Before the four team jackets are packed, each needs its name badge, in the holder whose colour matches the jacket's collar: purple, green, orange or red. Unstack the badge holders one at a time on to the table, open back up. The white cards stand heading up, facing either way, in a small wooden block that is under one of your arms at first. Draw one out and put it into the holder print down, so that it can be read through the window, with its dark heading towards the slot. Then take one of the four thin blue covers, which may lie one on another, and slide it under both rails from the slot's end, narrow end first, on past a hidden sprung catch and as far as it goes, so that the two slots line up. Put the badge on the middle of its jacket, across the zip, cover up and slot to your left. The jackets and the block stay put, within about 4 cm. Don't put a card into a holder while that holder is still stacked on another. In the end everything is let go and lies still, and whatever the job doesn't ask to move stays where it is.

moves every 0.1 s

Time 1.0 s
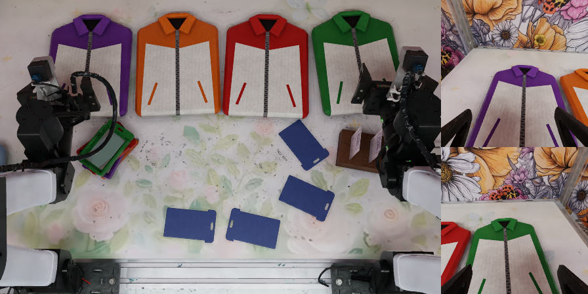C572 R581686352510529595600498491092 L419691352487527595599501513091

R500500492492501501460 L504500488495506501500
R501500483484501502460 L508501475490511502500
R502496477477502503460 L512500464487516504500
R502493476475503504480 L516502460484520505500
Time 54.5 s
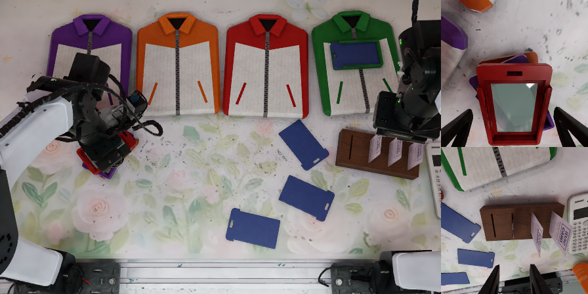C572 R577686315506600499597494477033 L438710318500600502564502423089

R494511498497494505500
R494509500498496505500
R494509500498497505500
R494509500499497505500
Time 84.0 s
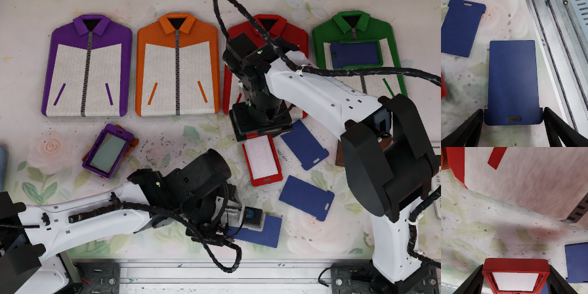C572 R517710321495598481598508516066 L505709278558580487477501403066

R491488500494582492490
R492488500494583491490 L491496504500492501490
R492487500494584491490 L481492509500484502490
R498497503495566499490 L470494513499477503490
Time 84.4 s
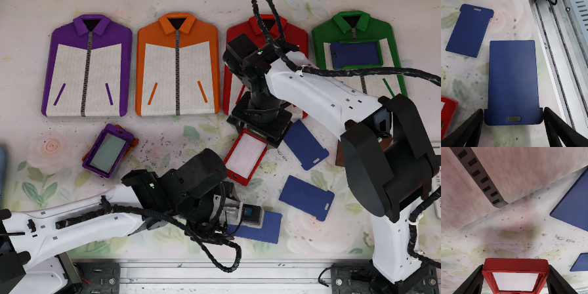C572 R516710320494598480582494443066 L504705280560579492483503401066

R505507506497549508490 L460502514498473505490
R504512506500530510490 L456511515496471506490
R498510512503517509490 L455513515496470506490
R488503514507508507490 L456512516497470505490
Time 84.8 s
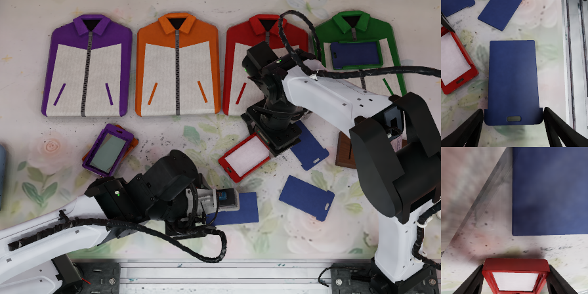C572 R520716320486597479559492420066 L493704285559581508510502401066

R486501511507503504490 L457511516497470504490
R490502506506502502490 L457512516497470503490
R492504505506501501490 L457513516497470503490
R494503503504500501490 L460517514497471503490
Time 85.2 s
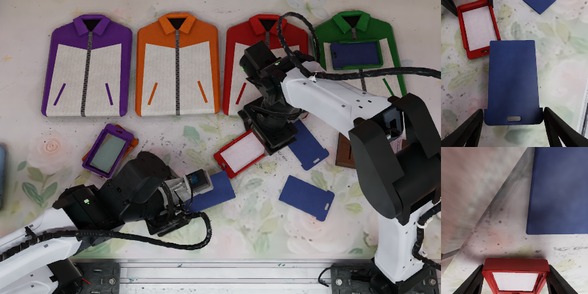C572 R518716321484597483557495418066 L481704290554581524538502407066

R495503503504500501490 L465520512498473502490
R495503502503500501490 L473520508498479502490
R495503502503499501490 L488517509499486501490
R496503501503499501490 L500512512500491500490
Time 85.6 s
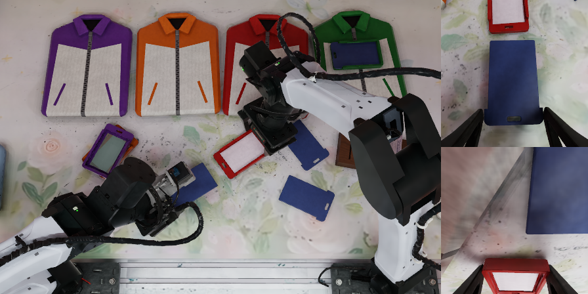C572 R518716321484597483557495418066 L474708292548582531554501416066

R496503501503499501490 L506510512500494500490
R496503502 L506509511501496500490
R496502502 L508505511502497499490
R497502501 L510502511502498498490
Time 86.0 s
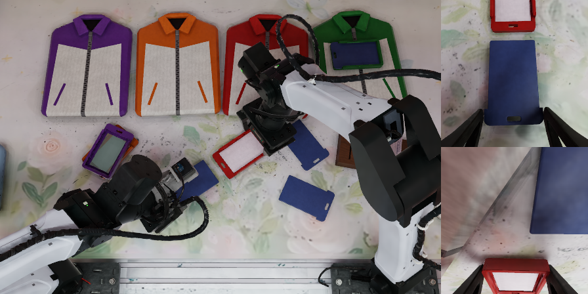C572 R517717321483597485558497418066 L475711294546583531556500417066

R498502500 L511502511502499498490
L511501512502499498490
L510500510503499498490
L507500508503499498490
